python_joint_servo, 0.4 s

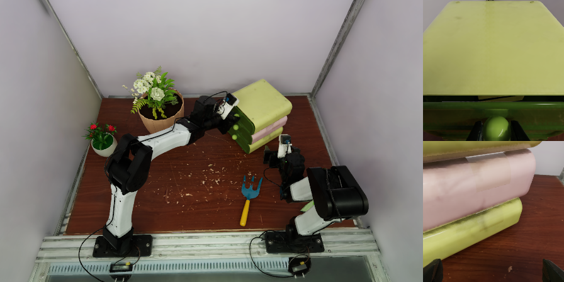R joints 3 88 11 61 3 -2, 356 -296 93, 94 0 -34, 1 -100 4, 89. L joints -39 120 90 7 17 8, 444 -115 194, 49 -78 -39, -85 -53 0, 23. Camera -157 -12 920, 56 -1 -83, -2 -100 -1
right.servo_j([0.056, 1.535, 0.191, 1.071, 0.050, -0.041])
right.gripper.move(0.089)
left.servo_j([-0.674, 2.093, 1.577, 0.114, 0.296, 0.134])
left.gripper.move(0.023)

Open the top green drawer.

left.servo_j([-0.627, 1.867, 1.259, 0.178, 0.342, 0.157])
left.gripper.move(0.017)
